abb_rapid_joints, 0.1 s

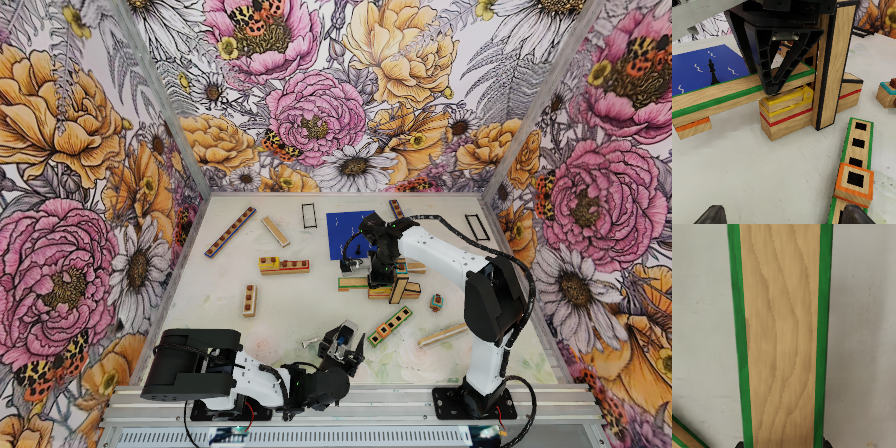R joints 35 110 89 -63 -8 -55, 301 -64 87, 0 17 -99, 100 0 0, 31. L joints -89 87 19 45 -57 -20, 145 3 106, 85 -49 -21, -50 -87 0, 54. Camera -124 54 866, 64 -1 -77, -1 -100 1
T_ROB_R: MoveAbsJ [35.2,109.8,89.0,-63.4,-8.2,-54.8], vmax, fine, tool0;
T_ROB_R: g_MoveTo 31.1;
T_ROB_L: MoveAbsJ [-89.3,87.3,18.5,45.3,-57.3,-19.7], vmax, fine, tool0;
T_ROB_L: g_MoveTo 53.8;

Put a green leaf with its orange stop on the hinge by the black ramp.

T_ROB_R: MoveAbsJ [35.2,110.0,89.4,-62.8,-8.0,-56.5], vmax, fine, tool0;
T_ROB_R: g_MoveTo 0.0;
T_ROB_L: g_MoveTo 54.2;
